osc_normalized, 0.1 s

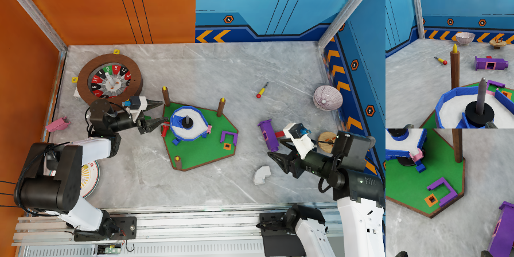R 215 -243 179, 55 56 -62, 66 -75 -10, 55. L 356 110 162, 28 -96 -5, -96 -28 -2, 54. Camera 33 21 837, 36 -1 -93, -3 -100 0

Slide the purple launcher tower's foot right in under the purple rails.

[-0.006, -0.066, -0.114, -0.044, 0.045, -0.130, -0.21, 0.010, 0.142, 0.064, 0.067, 0.020, 0.091, -0.16]
